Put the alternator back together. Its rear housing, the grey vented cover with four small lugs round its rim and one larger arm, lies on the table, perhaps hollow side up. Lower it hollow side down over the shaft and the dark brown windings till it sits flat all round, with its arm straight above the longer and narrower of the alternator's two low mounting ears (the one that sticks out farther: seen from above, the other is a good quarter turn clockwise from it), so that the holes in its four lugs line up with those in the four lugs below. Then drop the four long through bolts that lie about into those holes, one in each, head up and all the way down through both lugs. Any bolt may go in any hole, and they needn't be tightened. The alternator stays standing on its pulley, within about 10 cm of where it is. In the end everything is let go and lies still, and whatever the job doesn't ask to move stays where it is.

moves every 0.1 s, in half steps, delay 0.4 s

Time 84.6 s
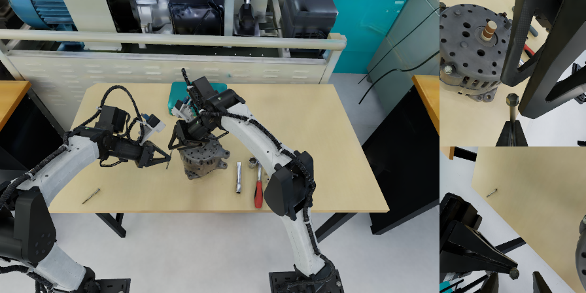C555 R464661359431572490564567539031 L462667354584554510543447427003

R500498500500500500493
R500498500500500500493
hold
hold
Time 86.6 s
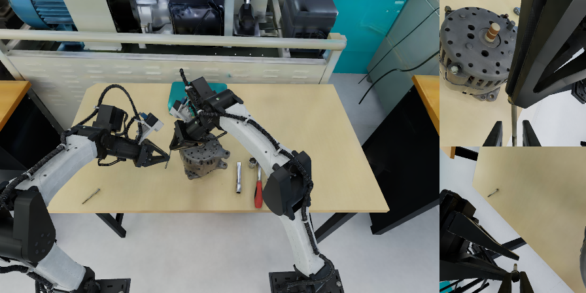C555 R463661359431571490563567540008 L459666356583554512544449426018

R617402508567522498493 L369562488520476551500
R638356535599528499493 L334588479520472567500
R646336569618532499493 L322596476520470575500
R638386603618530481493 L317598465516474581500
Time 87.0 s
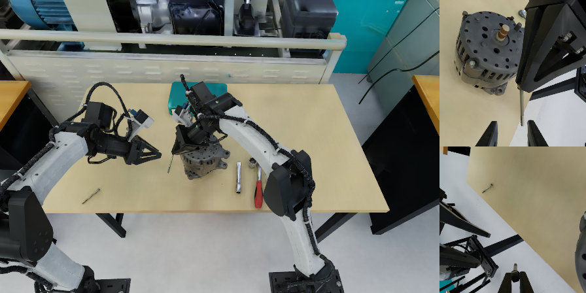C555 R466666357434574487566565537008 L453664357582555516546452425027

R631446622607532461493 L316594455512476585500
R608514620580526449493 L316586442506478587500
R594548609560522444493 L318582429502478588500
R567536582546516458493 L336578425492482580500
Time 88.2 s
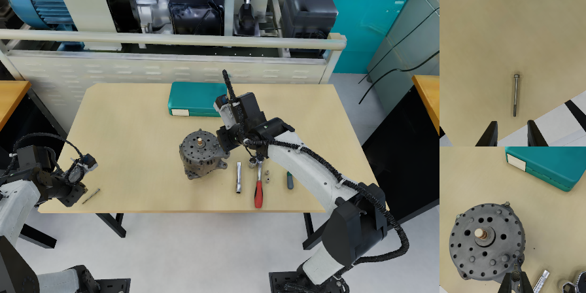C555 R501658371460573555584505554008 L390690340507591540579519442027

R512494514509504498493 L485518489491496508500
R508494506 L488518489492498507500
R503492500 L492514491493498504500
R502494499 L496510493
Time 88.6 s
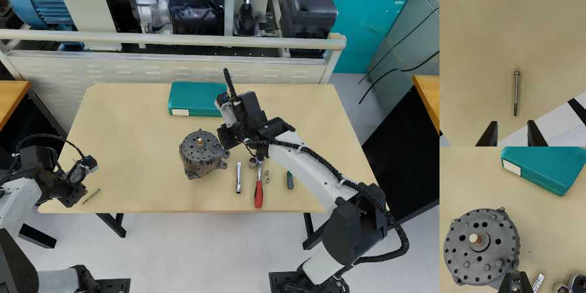C555 R502657373462572558585502553008 L389692340506592538579519441027

R500494497 L499510493
R500494497 L500506494
R500494497 L502504496
R500496497 L503504495
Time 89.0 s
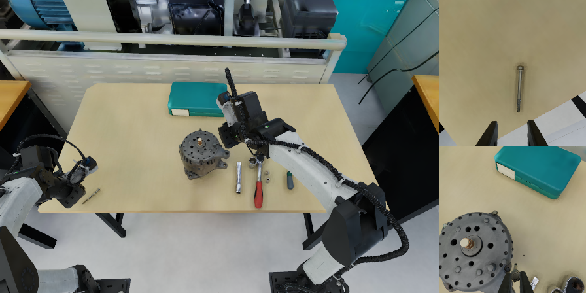C555 R503657375464570561586499552008 L388693339502593536579521442027

R500496497 L503504495
R500496497 L505504496
R500496497 L503502497
R500496497
R500496497
R497496490 L504518505495502497500
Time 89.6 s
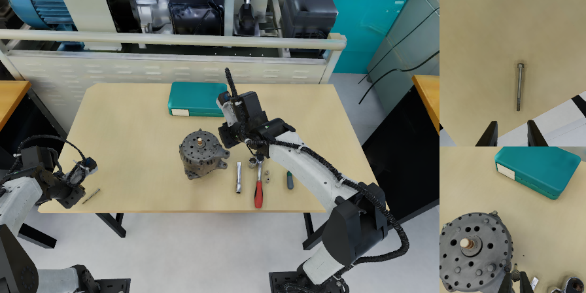C555 R503657375464570561586499552008 L387694339501594535579520442027

R492500481498496501493 L506534510486504493500
R490506479 L507560518478506490500
R485514479496496501493 L506568529475506490500
R485518486494496502493 L503550537484506493500
R484518493494496502493 L503530540492506497500
R482512494 L502512536499504498500
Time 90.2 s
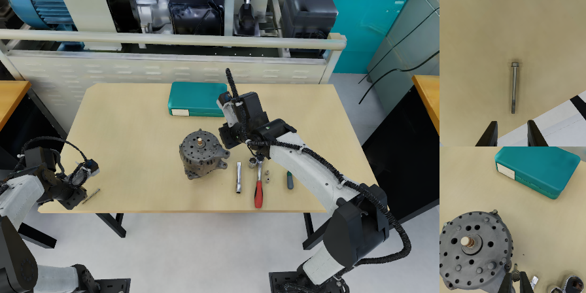C555 R504657375464570562586499552008 L387697338503595530579516441027

R483510496 L500508531
R483510496 L503508521
R483510496 L503508519
R483510496 L503508519
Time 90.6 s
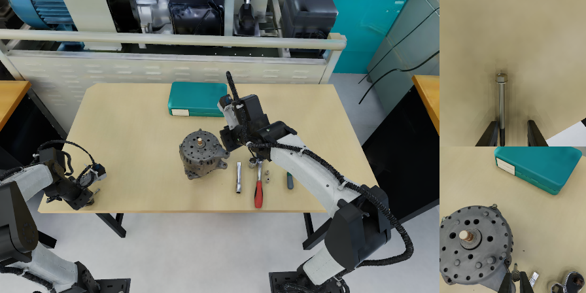C555 R505659373464571561586499552008 L388710339510599514579501438027

R483510496 L503508519
R486510496 L503508519
R487510498 L504508517
R493510501 L503508519
R496510501 L503508519
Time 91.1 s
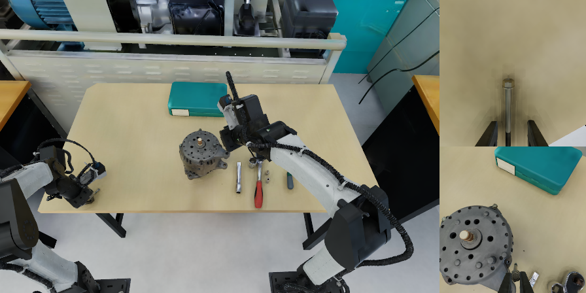C555 R504659373464571560586499552008 L388710340510599514579501438027

R498510501 L503508519
R498504501 L503508519
L503508519
L503508519
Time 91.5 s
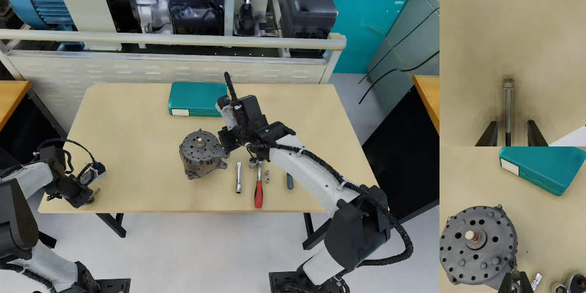C555 R503659373463571560585500553008 L388710340510599514579501438027

L503508519
L503508519
L503508519
R499498498 L503506519502502499473
L503504519502502499473
R497498497 L504498517503504500491
R497498497 L505498515
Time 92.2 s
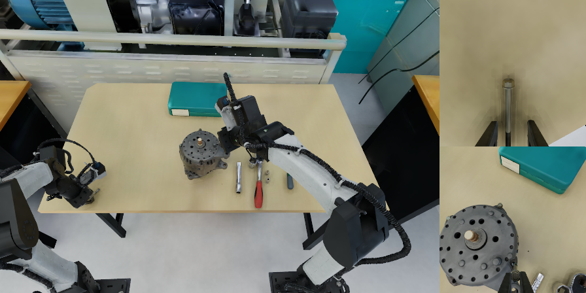C555 R503660373463572559585501553008 L388710340510599514579501438027

L505498512
L505500512
L503486510504502502499
L502472506510500502499
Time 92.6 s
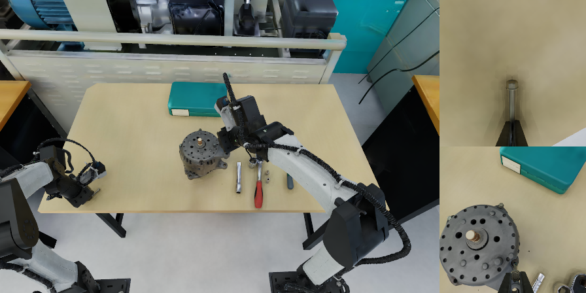C555 R502660372462572559585501553008 L388710340510598515579501438003

L501446502518500506499
L500420497526500509499
L500418500528500511499
L500432503523500509499
L502464499511500504499
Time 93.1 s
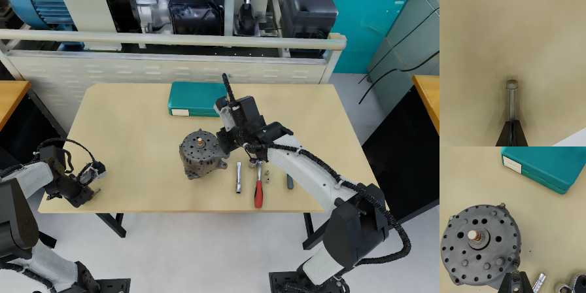C555 R502660372462572559585501553008 L388710340510598515578502438003

L503484492
L505486493
L503486495
L503486495
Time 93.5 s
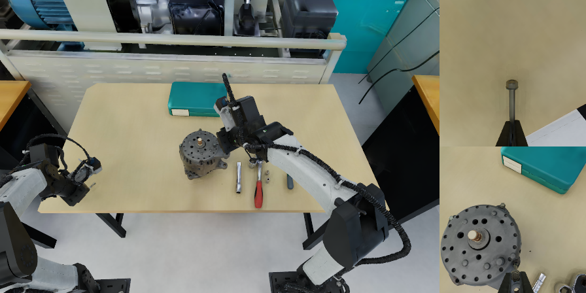C555 R502660372462572559585501553008 L388700341505596528578513439003

L502486496
L502486496
L502490496
L502496496
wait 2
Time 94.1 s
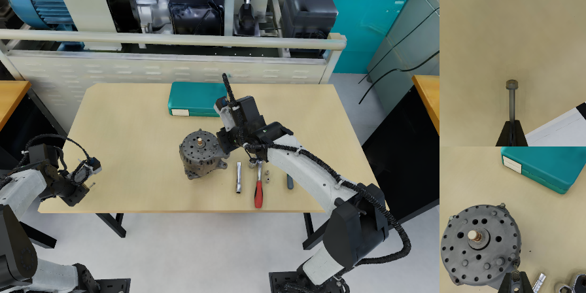C555 R502660372462572559585501553008 L388699341505596529578515439003

hold
hold
hold
R504500502
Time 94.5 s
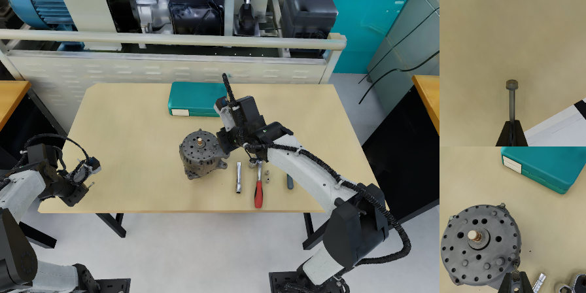C555 R502660372462572559585501553008 L388698340504596529578515439003

R507500505
R507500505
R505500503
R505502503500500497493
R504506505
R504512505497500497493
R501516504
R501522504496500495493
R500528506495500494493
R500530506493500495493
R501532507493500495493
R502526506495500494493
R501520504
R501520504
R501520504
R501520504
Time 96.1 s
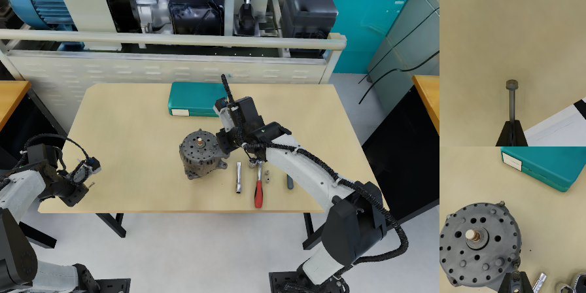C555 R502662372463573558585501553008 L388698340504596529578515439003

R501520504
R503518503
hold
R503490497
R502488499
R503490497
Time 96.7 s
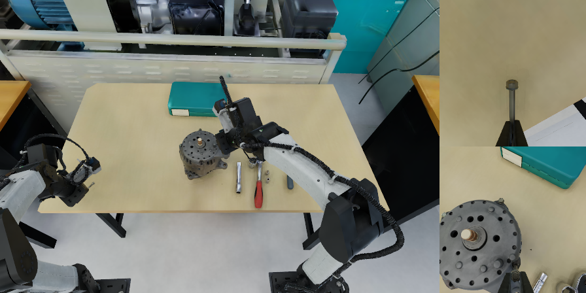C555 R501665373464575556585501553008 L388698340504596529578515439003

R502490499
R502490499
R502490499
R502488499
R499488498
R499490498
R496492498
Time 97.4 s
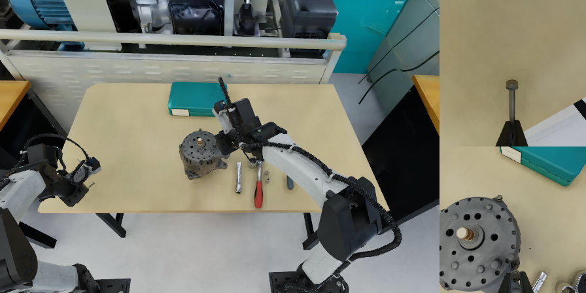C555 R502666373465575556585501553008 L388698340504596529578515439003

R493494498
R493500498498500501493
R493506501
R491516502497500500493
R491528502493500498493
R490534503493500498493
R491542505492500497493
R491546505490500495493
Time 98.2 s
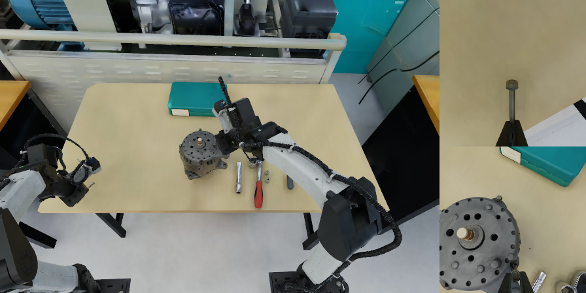C555 R502665373465575556585500553008 L388698340504596529578515439003

R491548505490500495493
R490544503492500497493
R490536503492500497493
R491534502493500498493
R491534502493500498493
R491534502493500498493
R491534502493500498493
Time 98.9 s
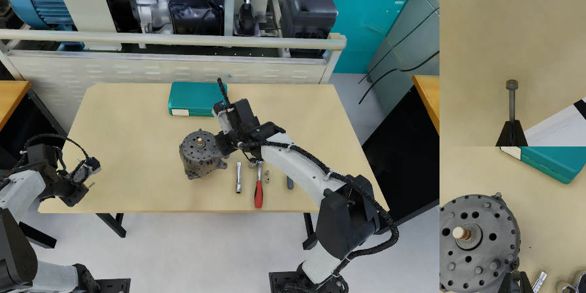C555 R502667373466576555585500553008 L388698340504596529578515439003

R491530502493500498493
R493520501
R496520498
R499510498
hold
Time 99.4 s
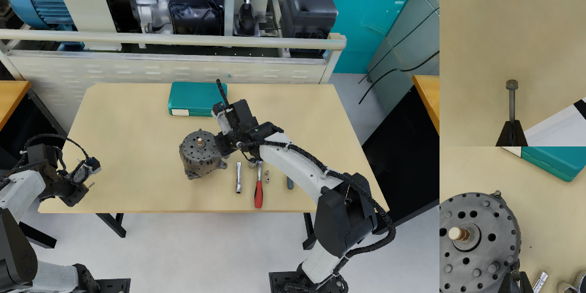C555 R501669374466577554585500553008 L388698340504596529578515439003

R499494498
R499494498
R499496498
R499494498
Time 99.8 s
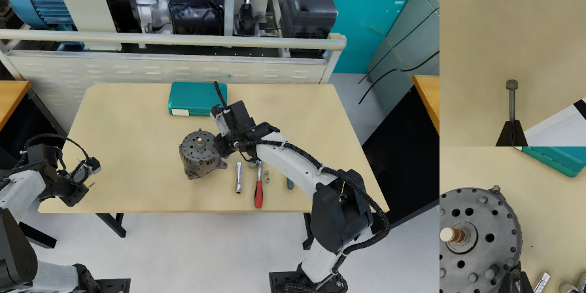C555 R501672374467579552585500553008 L388698340504596529578515439003

R499494498
R500496497
R500496497
R502496499
R502496499
R502496499501500502517 L520488504503504495499
R502496499501500502517 L538476510508506491499
R503482495501500502514 L585452519518516474499
R507468489 L628428530528526462499
R508458485 L665412535537532448499
R511452482 L680410538539536438499
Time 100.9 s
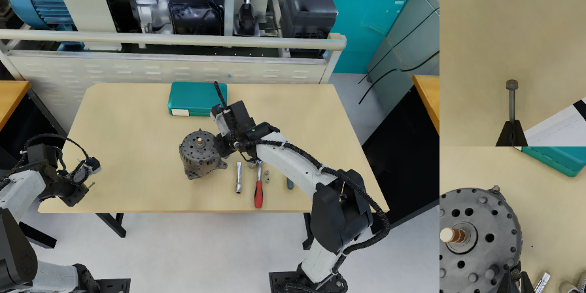C555 R501672374467579552585500553016 L389698340506595529578514439003

R508460488 L689418536535540428499
R505470493 L691424539537544423499
R491466484502494506509 L692420543539548419499
R478458471503488513509 L693416548541552415499
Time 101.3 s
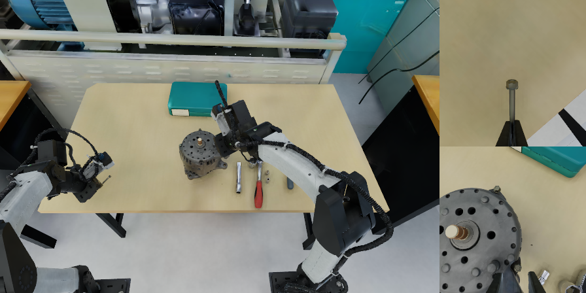C555 R501670373467579552585501553023 L407690344526589537570509429003

R435444440503472534505 L672422545537552421499
R396440413502458551500 L652426536534550426499
R362454400497444564500 L610432527530540443499
R340460403496438569500 L579438519526532457499
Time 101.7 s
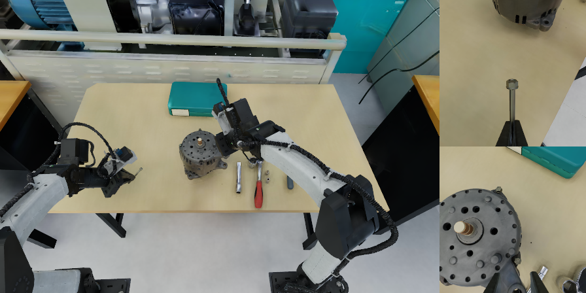C555 R501667371466578552585501553029 L435682347563568538553498415003

R350480439497450558500 L546450513521520472499
R369492470499464545500 L528462511516512481499
R401502501502480530500 L518472508511508488499
R428520517502490517500 L514480507509506492499
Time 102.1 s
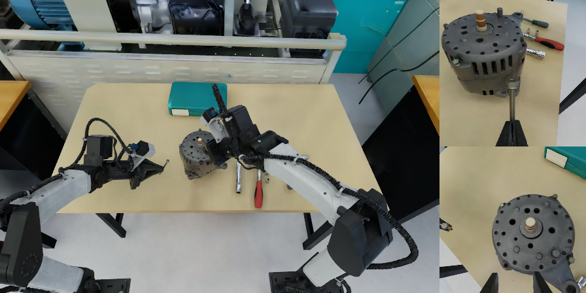C555 R488661358442569543571518568031 L456677351588540527532494405003

R456512516502494511500 L514484507506504495499
R472498516502496509500 L512486508506504495499
R480492514504496507500 L511488507505504496499
R484494511504496507500 L505490506506502498499
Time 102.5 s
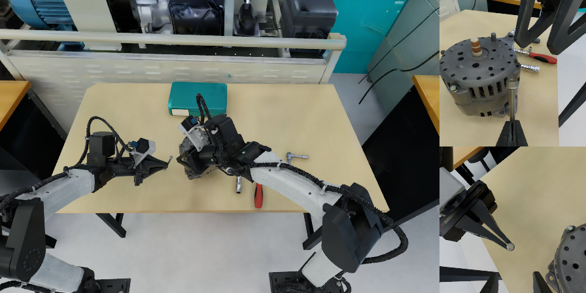C555 R470661351423556530554531578031 L459673352592532524526496404003

R484494511502496506500 L502490506
R484494511502496506500 L502490506
R487498509 L501492504
R491496508 L500494503
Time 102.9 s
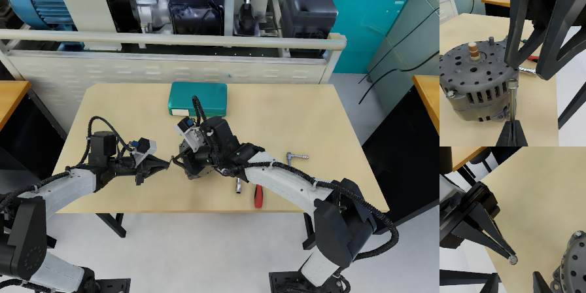C555 R468662352422555530553532578031 L460673352593530523525496403003

R495494504 L500494503
R498494504 L500496503
R500496503
hold
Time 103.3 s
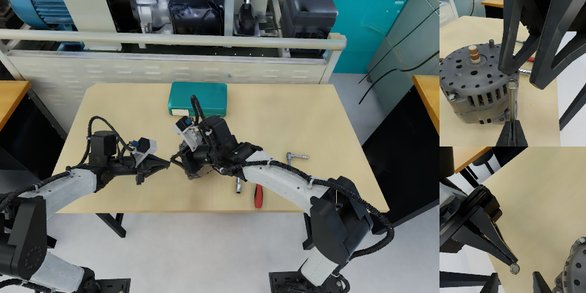C555 R466662353421554529551533579031 L461672353593529523524498403003

R503504500
R503504500
R503504500
hold
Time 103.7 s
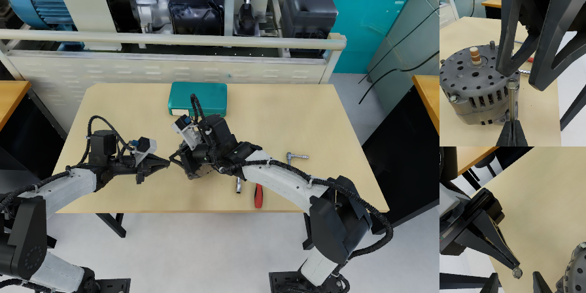C555 R465661353420552529550533580031 L461672353593529523524498403003

R502504499
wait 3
R496506501
R490510506
R491510505
R492504507
R495492504
R495490504
R495490504
R497490503
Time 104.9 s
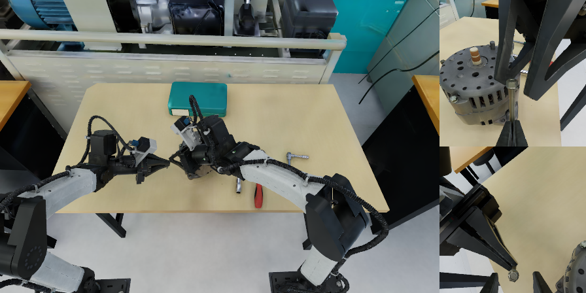C555 R465663354420554528551533579031 L461672353593529523524498403003

R497490503501500502469
R497494503501500502469
R498496501500500500487
R500498503502500499493
R500498503502500499493
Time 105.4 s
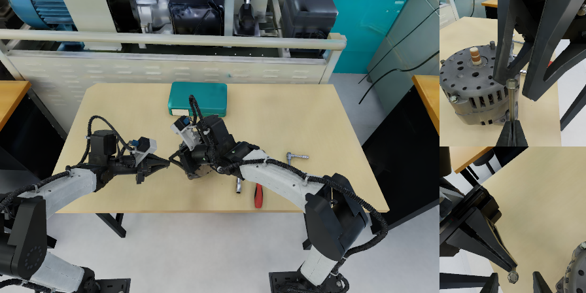C555 R464663354420554528551533580023 L461672353593529523524498403003

R500498503500500500493
hold
hold
hold
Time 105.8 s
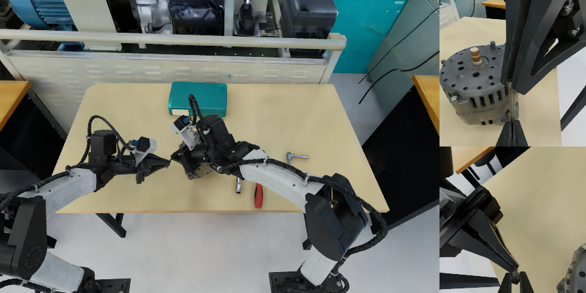C555 R464663354420553528550534580008 L461672353593529523525498403003

hold
L502500499500500500517
L500500497500500500517
L500500497500500500512
R503506497
R503508497
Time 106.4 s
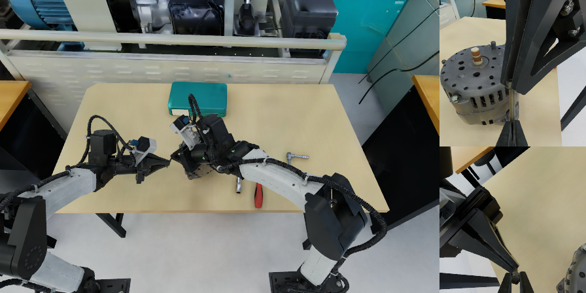C555 R464663354420553528550534580008 L461672353593529523525498403004

R502506496
R502508496 L480496496
R502506496 L465490493
R503508497 L457488490
R503506497 L456484485
R520496493500502497493 L474484485
R539486487500504494493 L488486486500506497500
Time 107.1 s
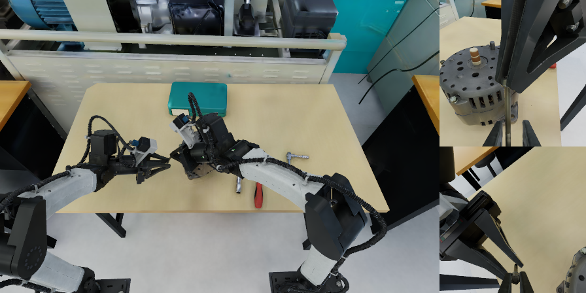C555 R464662355420553528550533580008 L460672353593529523525498403018

R574452473509516477493 L497486490500506497500
R608412460517528462493 L498486494500504497500
R625420474527536448493 L497484497502504496500
R628450496530538440493 L497484497502504496500
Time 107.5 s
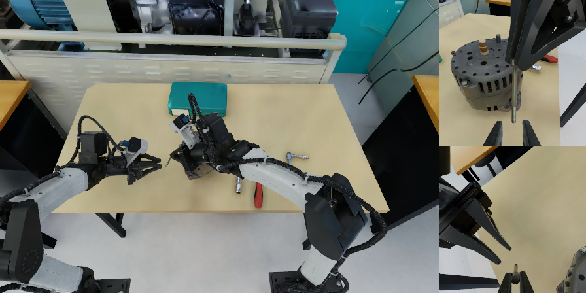C555 R464663354420553528550534580008 L454671352592531525527498404018

R596506505521530448493 L497486497
R573548506509522455493 L497492497
R550542500504512470493 L500496497
R534528494503506479493
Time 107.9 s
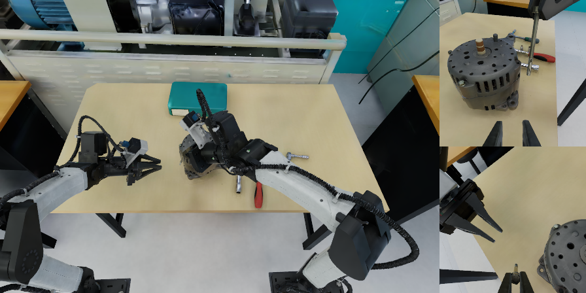C555 R476652351431560541562521575008 L454671352592531524526498403018

R525512492503504485493
R520506493502502487493
R519504492501502489493
R518506490501502489493
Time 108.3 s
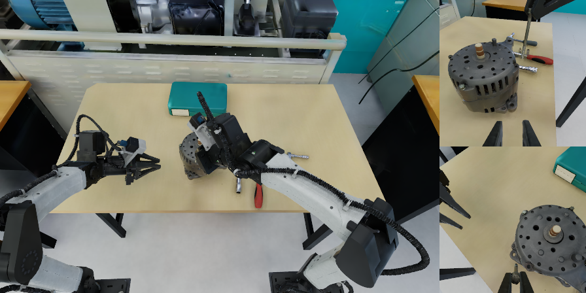C555 R484655353445567550571506570008 L454669351593529523524498403018

R515504490501502492493
R512498492
R509496495
R506492498
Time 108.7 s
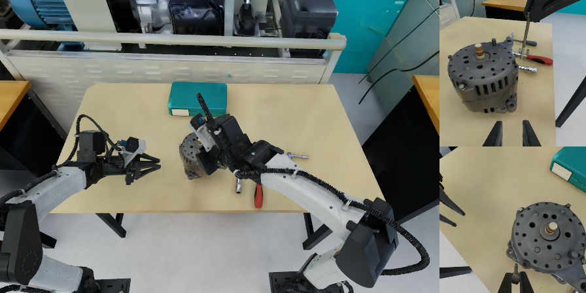C555 R485656353448568551572504569008 L454669351593529523524498403018

R503494497
R500498500
hold
hold
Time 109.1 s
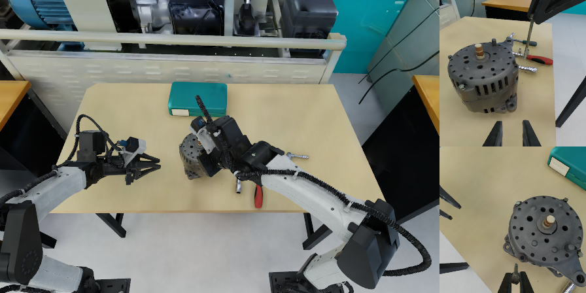C555 R486657352450570552573501569008 L454669351593529523524498403018

hold
R501504510
R500508518497502500493
R499514527496504498493
R495520531496504498493
R493526532495504497493
R492526531495504497493
R492512525
R494502524
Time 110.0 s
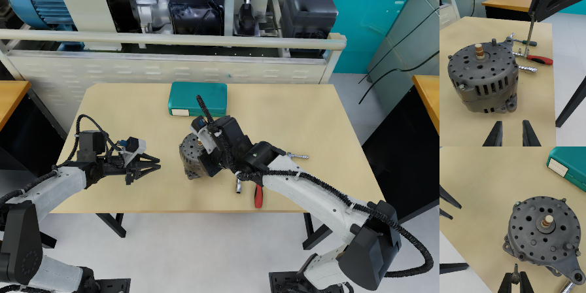C555 R487657352451570552573501569008 L454669351593529523524498403018

R494496524
R494494524
R494494524
R495496522
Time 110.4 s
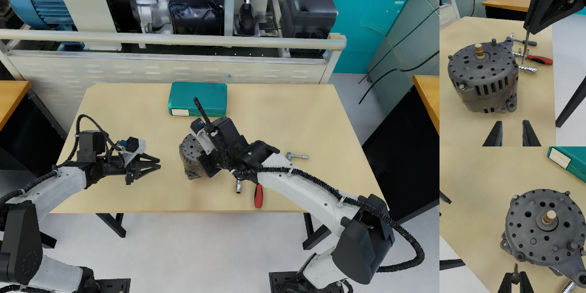C555 R487661353453573550573501568008 L454669351593529523524498403018

R496500517
R497502508
R495500504
R497496503
R497496503
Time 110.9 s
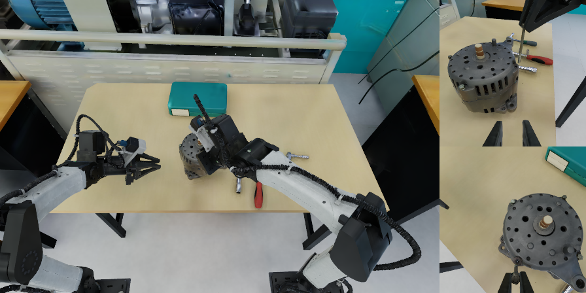C555 R486660355453572551574501567008 L454669351593529523524498403018

R497498500
hold
hold
hold
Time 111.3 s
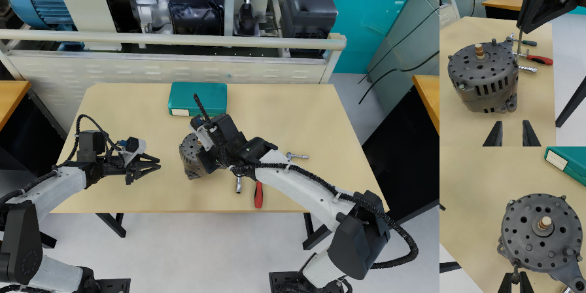C555 R486661356453572551574501567008 L454669351593529523524498403018

R498504501
R498506501
R497512503499500498493
R497516503
R495522504496500498493
R495522504496500498493
R497518503
R497514503499500498493
R498510501
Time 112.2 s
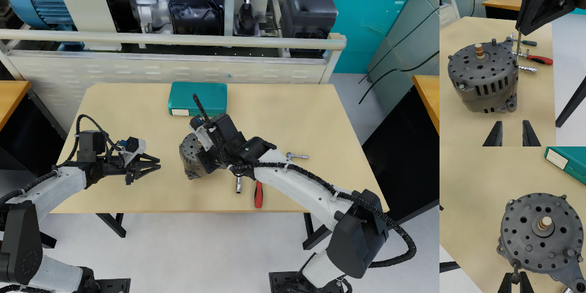C555 R486662356454573550574501567008 L454669351593529523524498403018

R498508501
R498506501
R498504501
hold
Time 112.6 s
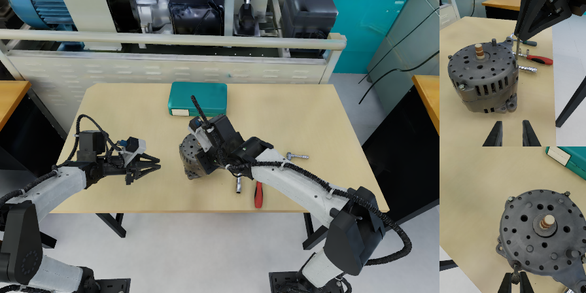C555 R486664356455575549574501567008 L454669351593529523524498403018

R498504501
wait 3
R502504499
R502504499
R503506497
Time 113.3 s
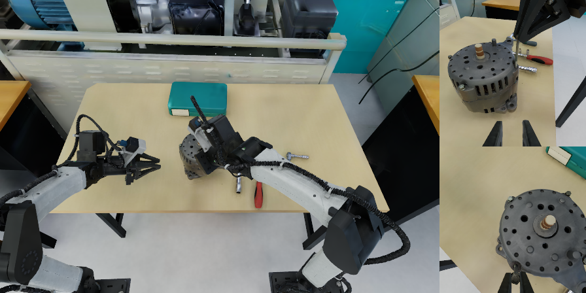C555 R485665357455575549574501567008 L454669351593529523524498403018

R503506497
R502508499
R502510499496500498493
R502510499
R500510500
R502506499
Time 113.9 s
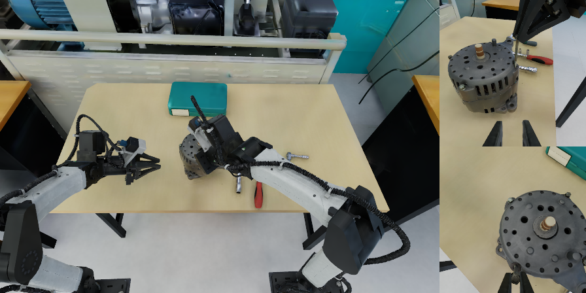C555 R485665357455574549574501567008 L454669351593529523524498403018

R502504499
hold
hold
hold
